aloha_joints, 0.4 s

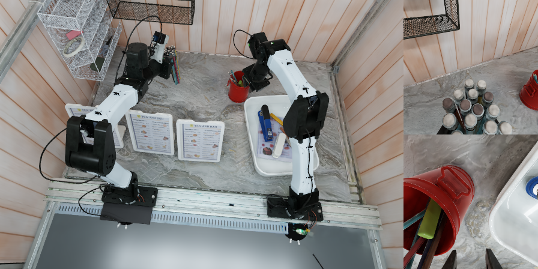R joints 22 131 129 -78 -4 74, 446 -118 135, 14 14 -98, -78 -60 -19, 28. L joints -7 85 61 5 18 5, 459 196 259, 85 -41 -33, -43 -90 1, 31. Camera -188 38 921, 46 2 -89, 8 -100 2
[-0.115, 1.484, 1.064, 0.083, 0.311, 0.082, 0.33, 0.376, 2.287, 2.257, -1.356, -0.063, 1.292, 0.30]

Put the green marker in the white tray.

[-0.115, 1.484, 1.064, 0.083, 0.311, 0.082, 0.00, 0.389, 2.369, 2.412, -1.337, -0.064, 1.435, 0.30]
